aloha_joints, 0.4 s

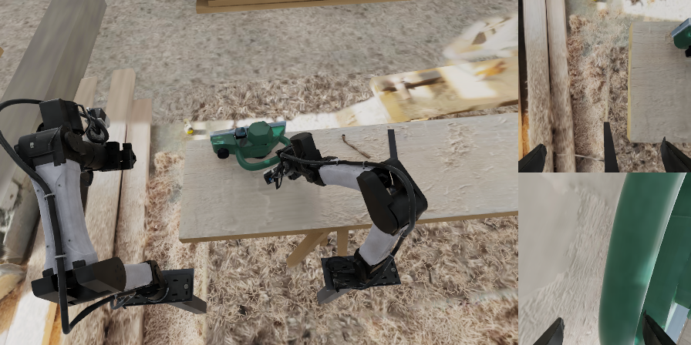R joints 26 99 50 4 -4 -94, 388 -106 69, 61 38 -70, 59 38 72, 60. L joints 12 77 98 -84 7 10, 274 353 309, 46 -1 -89, 1 -100 2, 92. Camera -152 -4 932, 50 -2 -87, -7 -100 -2
[0.215, 1.345, 1.712, -1.473, 0.114, 0.179, 1.00, 0.458, 1.726, 0.866, 0.077, -0.065, -1.648, 0.66]

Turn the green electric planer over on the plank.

[0.215, 1.345, 1.712, -1.473, 0.114, 0.179, 1.00, 0.452, 1.777, 0.906, 0.108, -0.075, -1.645, 0.66]
